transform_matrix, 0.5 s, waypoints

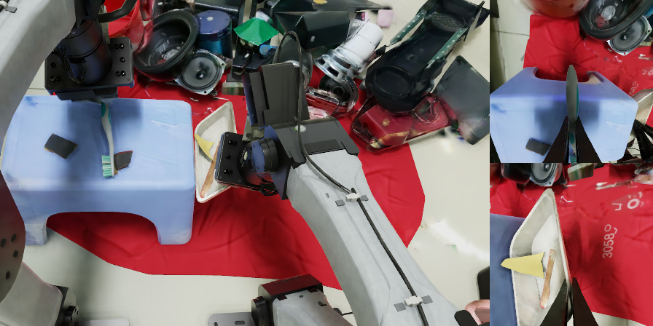R 222 -100 110, 42 16 -90, -9 -97 -22, 8. L 299 87 178, 19 -8 -98, 6 -99 10, 10. Camera -117 -3 711, 50 -15 -85, -8 -99 13
right matrix: 0.905 -0.094 0.415 0.222 -0.174 -0.972 0.159 -0.100 0.389 -0.217 -0.896 0.110; gripper: 0.008
left matrix: 0.981 0.058 0.187 0.299 0.075 -0.994 -0.084 0.087 0.181 0.096 -0.979 0.178; gripper: 0.010

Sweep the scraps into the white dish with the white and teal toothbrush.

right matrix: 0.903 -0.099 0.418 0.222 -0.180 -0.971 0.158 -0.100 0.390 -0.218 -0.894 0.111; gripper: 0.000
left matrix: 0.968 0.161 0.193 0.303 0.175 -0.983 -0.057 0.028 0.181 0.089 -0.980 0.178; gripper: 0.000
